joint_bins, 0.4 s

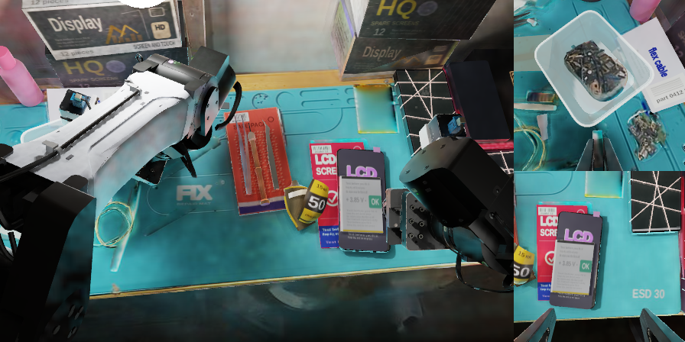R joints 43 77 54 -51 18 43, 236 -156 121, 41 -2 -91, -4 -100 1, 77. L joints -28 120 84 -61 -39 -101, 370 240 54, 20 61 -77, 94 -33 -1, 9. Camera 107 92 653, 34 -8 -94, -9 -99 5

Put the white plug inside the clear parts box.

128 128 128 128 128 128 209 164 108 100 171 140 187 6
